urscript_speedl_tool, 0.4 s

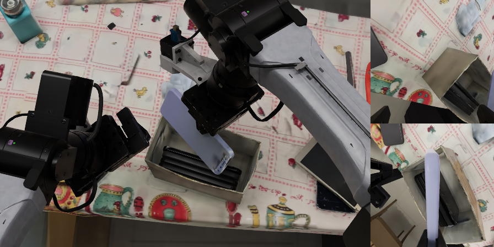R -5 686 253, -31 94 -16, 70 34 63, 8. L -136 732 227, 31 91 28, 80 -41 43, 94. Camera 861, -5 94 35, 100 5 0

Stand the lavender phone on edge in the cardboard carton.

speedl(in_tool([0.001, -0.010, 0.010, -0.32, -0.20, -0.56]), a=5) # right
rq_move(255) # right
speedl(in_tool([0.053, -0.086, 0.047, 0.48, 0.15, -0.23]), a=5) # left
rq_move(0) # left
